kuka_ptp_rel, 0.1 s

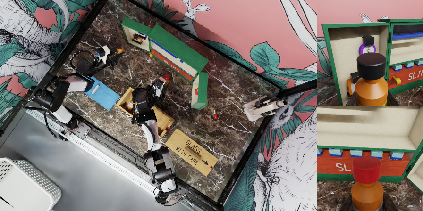R joints 50 115 68 19 50 19, 428 -8 136, 95 -8 -29, -6 -100 5, 31. L joints 5 103 31 77 28 -1, 439 257 172, 91 -41 5, -41 -91 1, 31. Camera 203 -116 1229, 10 7 -99, 53 -85 0

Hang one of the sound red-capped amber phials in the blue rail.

R: PTP_REL {A1 -1.13, A2 2.51, A3 1.55, A4 11.13, A5 -1.41, A6 -2.52}
R: GRIP(21.3)
L: GRIP(21.2)
